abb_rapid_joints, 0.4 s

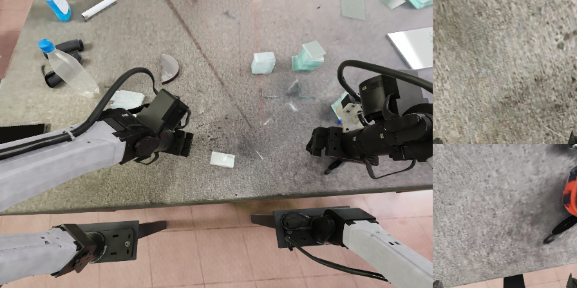R joints -1 61 49 -67 3 12, 191 -310 135, 20 -5 -98, -22 -98 0, 91. L joints -41 94 53 -31 -9 -23, 272 100 55, 35 -8 -93, -28 -96 -3, 90. Camera 60 -3 574, 35 -5 -94, -6 -100 3
T_ROB_R: MoveAbsJ [-0.6,61.0,49.1,-67.1,3.2,12.1], vmax, fine, tool0;
T_ROB_R: g_MoveTo 91.4;
T_ROB_L: MoveAbsJ [-41.2,93.5,52.7,-31.0,-9.4,-23.0], vmax, fine, tool0;
T_ROB_L: g_MoveTo 90.5;

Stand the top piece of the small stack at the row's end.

T_ROB_R: g_MoveTo 91.7;
T_ROB_L: MoveAbsJ [-48.3,107.0,73.6,-49.6,-5.6,-33.7], vmax, fine, tool0;
T_ROB_L: g_MoveTo 91.8;
